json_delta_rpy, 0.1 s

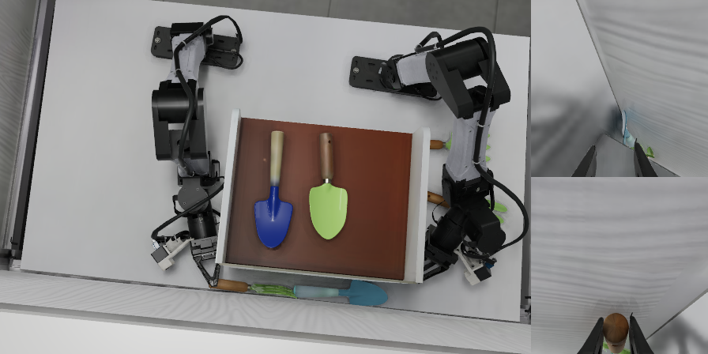R 514 -99 58, 94 35 -2, 3 -12 -99, 21. L 430 328 65, 78 -31 -54, 51 -17 84, 31. Camera 484 9 1367, -15 -2 -99, -16 99 0

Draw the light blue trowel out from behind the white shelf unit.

{"right": {"position": {"x": -0.4, "y": 0.5, "z": 0.0}, "grip": 0.00}}
